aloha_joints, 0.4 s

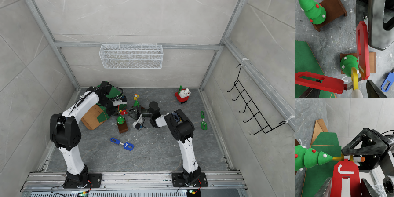R joints 29 126 65 61 -58 -90, 375 70 141, 5 100 0, -1 0 100, 43. L joints -15 109 97 -64 20 56, 386 142 143, 13 -39 -91, -96 -29 -1, 71. Camera -124 -42 876, 65 -2 -76, -1 -100 2
[-0.259, 1.904, 1.688, -1.113, 0.350, 0.981, 0.75, 0.511, 2.193, 1.132, 1.066, -1.009, -1.579, 0.46]

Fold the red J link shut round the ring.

[-0.272, 1.911, 1.698, -1.111, 0.345, 0.963, 0.75, 0.505, 2.193, 1.154, 1.027, -1.037, -1.594, 0.00]
